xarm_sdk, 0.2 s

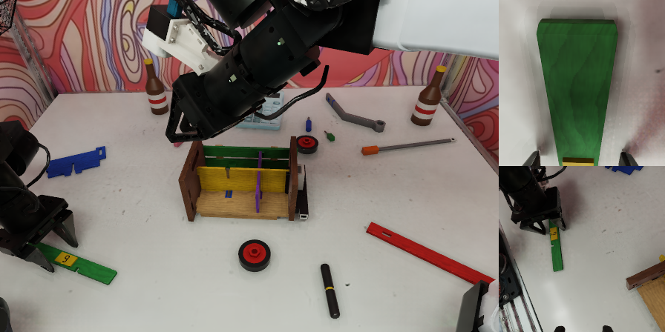R 202 58 254, 20 69 -69, 84 -49 -25, 21. L 179 303 16, -7 -19 -98, 93 -36 0, 49. Camera -127 -34 495, 74 2 -68, 0 -100 -3
right.set_servo_cartesian([202.0, 58.1, 254.2, -160.3, -42.4, 46.1])
right.set_gripper_position(189)
left.set_servo_cartesian([179.2, 303.3, 16.0, 180.0, 11.8, 68.9])
left.set_gripper_position(436)

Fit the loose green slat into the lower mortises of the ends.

right.set_servo_cartesian([202.0, 58.2, 254.3, -160.3, -42.4, 46.1])
right.set_gripper_position(199)
left.set_servo_cartesian([177.3, 301.2, 11.2, 180.2, 11.6, 69.6])
left.set_gripper_position(447)
